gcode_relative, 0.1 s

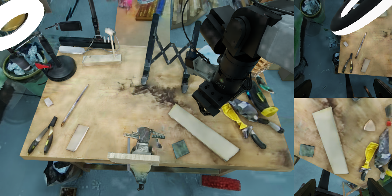R 279 -196 141, 0 -7 -100, 57 -82 6, 78. L 279 316 310, 45 0 -89, 0 -100 0, 92. Camera 54 -4 570, 49 -4 -87, -4 -100 2

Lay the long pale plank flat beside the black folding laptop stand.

T1 G91 G1 X0.8 Y4.9 Z-9.8 A-0.6 B1.3 C1.6 S77.8
